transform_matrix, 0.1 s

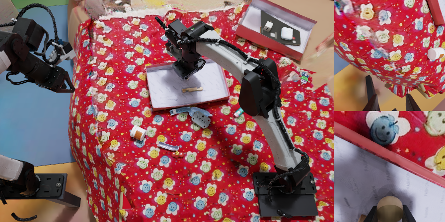R 392 -102 51, 9 2 -100, 61 -79 4, 29. L 266 280 178, 3 -40 -91, -44 -83 35, 34. Camera -152 -13 894, 43 -2 -90, -1 -100 1
right matrix: 0.785 0.612 0.092 0.392 0.613 -0.790 0.018 -0.102 0.083 0.042 -0.996 0.051; gripper: 0.029
left matrix: 0.896 -0.444 0.033 0.266 -0.394 -0.826 -0.403 0.280 0.206 0.348 -0.915 0.178; gripper: 0.034

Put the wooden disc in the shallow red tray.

right matrix: 0.772 0.631 0.074 0.390 0.629 -0.775 0.052 -0.093 0.090 0.006 -0.996 0.047; gripper: 0.025
left matrix: 0.895 -0.444 0.033 0.266 -0.395 -0.826 -0.402 0.280 0.206 0.347 -0.915 0.178; gripper: 0.035
